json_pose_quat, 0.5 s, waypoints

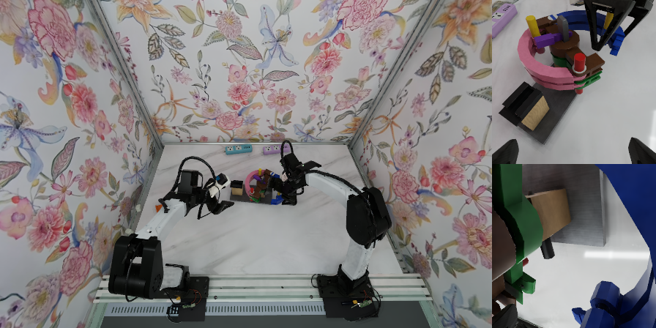R 329 -64 96, 3 45 -89, -26 -86 -44, 93. L 309 143 153, 35 -77 -53, -91 -42 1, 86. Camera -128 70 892, 63 -1 -77, -1 -100 0
{"right": {"position": [0.329, -0.064, 0.096], "rotation": [0.230, -0.964, 0.133, 0.015], "gripper": 0.093}, "left": {"position": [0.309, 0.143, 0.153], "rotation": [0.265, 0.738, -0.468, 0.408], "gripper": 0.086}}

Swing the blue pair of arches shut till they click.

{"right": {"position": [0.336, -0.061, 0.111], "rotation": [0.241, -0.959, 0.149, -0.010], "gripper": 0.094}, "left": {"rotation": [0.265, 0.737, -0.469, 0.407]}}
